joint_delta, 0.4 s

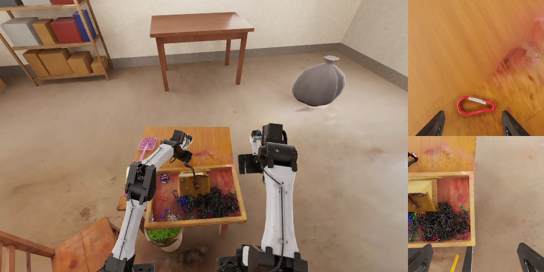R joints -13 76 97 -83 -6 -11, 273 -278 302, 48 0 -88, -2 -100 -1, 95. L joints -20 146 124 -40 5 12, 559 6 11, 41 -24 -88, -55 -84 -2, 64. Camera -114 -64 876, 70 -4 -72, -7 -100 0

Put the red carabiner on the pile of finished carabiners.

L493507509532507507501
